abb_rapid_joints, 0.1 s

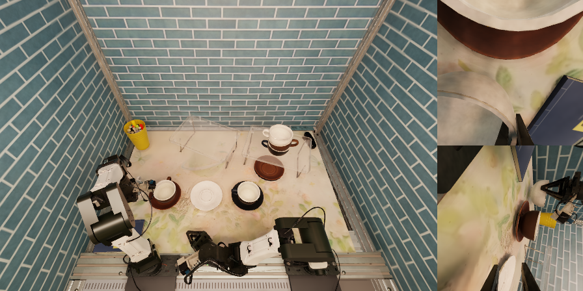R joints 90 112 49 34 35 -73, 95 165 74, 57 72 -40, 25 32 91, 27. L joints 26 95 64 -59 -1 97, 249 432 69, -2 1 -100, -95 -33 1, 7. Camera -132 57 892, 65 -1 -76, -1 -100 0
T_ROB_R: MoveAbsJ [90.3,112.2,49.1,33.5,34.7,-72.5], vmax, fine, tool0;
T_ROB_R: g_MoveTo 27.4;
T_ROB_L: MoveAbsJ [26.3,95.0,63.5,-59.4,-1.1,97.5], vmax, fine, tool0;
T_ROB_L: g_MoveTo 7.4;

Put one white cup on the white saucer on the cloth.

T_ROB_R: g_MoveTo 27.8;
T_ROB_L: MoveAbsJ [23.7,89.9,72.5,-72.7,-0.6,100.5], vmax, fine, tool0;
T_ROB_L: g_MoveTo 0.0;
